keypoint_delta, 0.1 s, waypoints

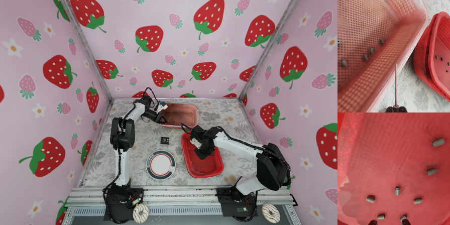R 196 803 318, -2 100 0, 84 2 55, 22. L -22 762 542, 81 59 -7, 41 -63 -66, 4. Camera 878, 0 77 63, 100 0 0

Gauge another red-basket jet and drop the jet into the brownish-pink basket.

R505503500502500495510499499 L500496499499503505502497500
